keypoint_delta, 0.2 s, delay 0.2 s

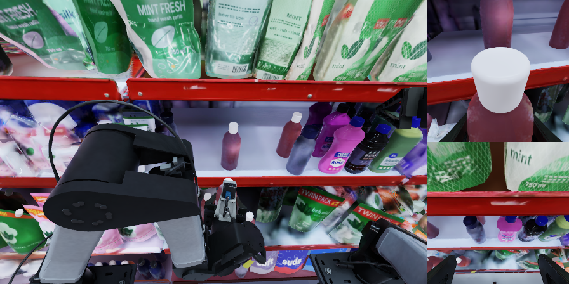R 390 181 329, -2 54 84, 100 -1 3, 92. L 50 470 308, 13 21 97, 99 2 -14, 60. Camera 831, 2 64 77, 100 -3 0

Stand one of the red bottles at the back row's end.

R500500500 L472372524468468514490473498
